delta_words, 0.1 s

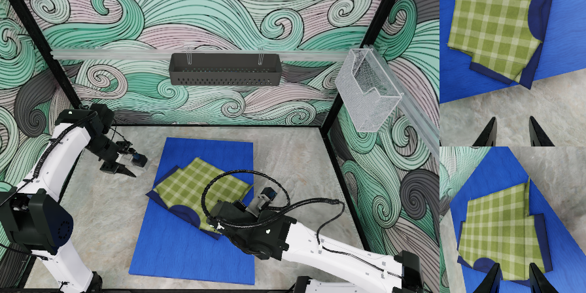R 56 670 320, -8 71 70, 71 53 -46, 33. L -262 658 452, 45 89 3, -32 19 -93, 35. Camera 885, 1 77 64, 100 -1 0

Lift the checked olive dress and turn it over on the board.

R left 2 down 4 near 8 tipnear 5 ccw 13 tipright 9 open 1 L right 6 down 8 tipnear 1 cw 2 tipleft 1 close 1
